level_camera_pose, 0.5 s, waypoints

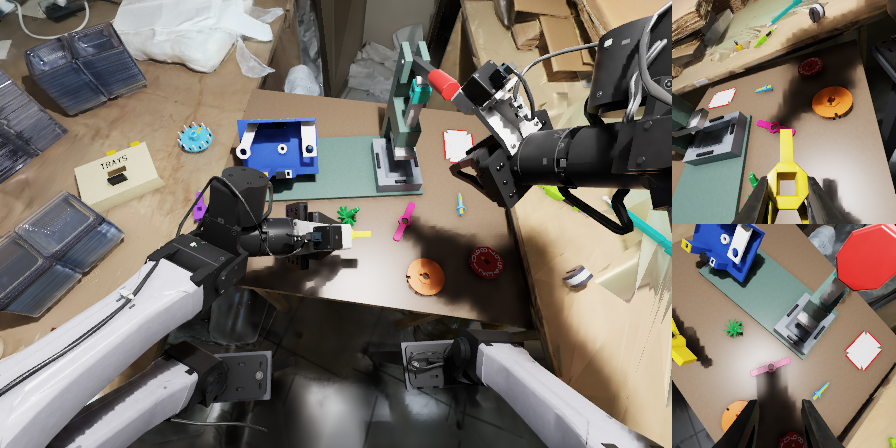R 189 328 244, -35 77 52, 72 -13 68, 32. L 16 452 182, 89 42 20, 3 39 -92, 26. Camera 599, 1 91 41, 100 -1 0
R547582311465577552572487568032 L504613296589542520503539408026

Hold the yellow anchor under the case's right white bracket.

R534585305442565549539470587033 L500603297593533516497551414000
